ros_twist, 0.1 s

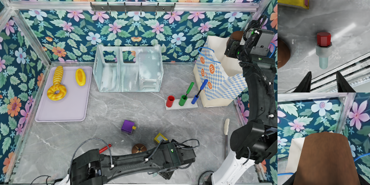R 561 -453 334, 86 -25 -45, -27 -96 2, 73. L 100 -101 67, 1 0 -100, -58 -81 -1, 43. Camera -5 -2 853, 53 -1 -85, 0 -100 1

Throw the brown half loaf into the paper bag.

right_twist: {linear: {x: 0.000, y: -0.015, z: -0.006}, angular: {x: 0.00, y: 0.00, z: 0.00}}
right_gripper: {position: 0.063}
left_twist: {linear: {x: 0.000, y: 0.000, z: 0.000}, angular: {x: 0.00, y: 0.00, z: 0.00}}
left_gripper: {position: 0.044}
